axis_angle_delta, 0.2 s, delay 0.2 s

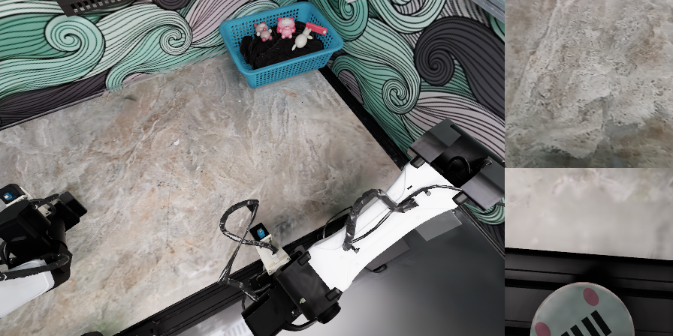R -1 -75 59, 27 1 -96, 10 -100 1, 83. L 369 354 70, 81 24 -53, 28 -96 -2, 94. Camera -39 4 700, 41 -20 -89, -44 -90 0

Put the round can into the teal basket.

right position: 1.2 0.3 -3.8; rotation: 0.81 -0.39 0.43 1.2; gripper: 8.3
left position: 0.0 0.0 0.0; rotation: 0.22 -0.92 0.33 0.1; gripper: 9.4
